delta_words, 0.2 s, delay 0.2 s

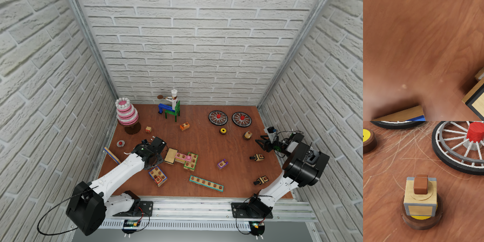R 512 812 496, -49 50 72, 83 0 56, 49. L -144 794 339, -6 94 34, 89 -10 44, 43. Camera 889, 1 79 62, 100 -1 0

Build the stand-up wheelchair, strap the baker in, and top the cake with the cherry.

R right 0 open 1 L left 19 up 6 away 77 tipaway 15 cw 14 tipleft 1 open 5
